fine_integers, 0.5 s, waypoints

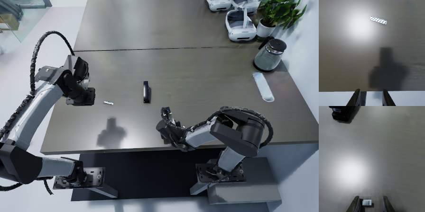R 249 -81 15, 75 18 -63, 25 -97 2, 29. L 265 252 200, 26 -1 -96, -1 -100 0, 28. Camera -150 -26 833, 52 -2 -85, -4 -100 1
24871,-8118,1503,-27318,-3635,-13066,2937,26507,25213,19980,31090,-107,4155,2766

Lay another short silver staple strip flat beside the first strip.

24921,-7985,1624,-27249,-3565,-13045,400,26499,25213,19991,31092,-107,4160,2724
